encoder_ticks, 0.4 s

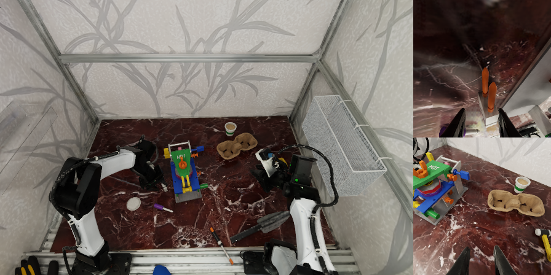R joints -15 56 40 -29 -45 -36, 282 -259 201, 67 55 -50, 64 -77 1, 30. L joints -18 109 67 -45 23 -46, 300 130 30, -8 -38 -92, 46 -83 30, 39. Camera -121 -72 892, 63 0 -78, -1 -100 0
1877,2680,2499,1716,1538,1643,30,1839,3287,2810,1536,2308,1524,39

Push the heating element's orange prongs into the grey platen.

1877,2680,2499,1716,1538,1643,30,1841,3284,2811,1530,2315,1527,0
